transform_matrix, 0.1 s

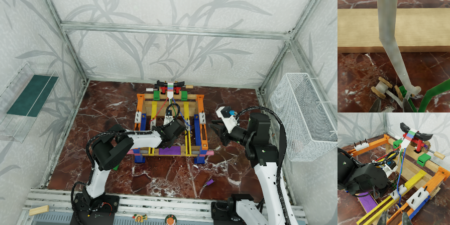R 266 -176 297, 59 72 -37, 78 -63 0, 16. L 389 7 44, 76 2 -65, 3 -100 1, 23. Camera -155 -23 967, 57 3 -82, 6 -100 0
right matrix: 0.233 0.776 0.586 0.266 0.286 -0.631 0.721 -0.176 0.929 -0.001 -0.369 0.297; gripper: 0.016
left matrix: 0.654 0.035 0.756 0.389 0.028 -0.999 0.022 0.007 0.756 0.007 -0.655 0.044; gripper: 0.023

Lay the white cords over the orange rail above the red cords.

right matrix: 0.235 0.776 0.585 0.266 0.285 -0.631 0.721 -0.176 0.929 -0.003 -0.370 0.297
left matrix: 0.653 0.044 0.756 0.385 0.034 -0.999 0.028 0.005 0.756 0.007 -0.654 0.055; gripper: 0.024
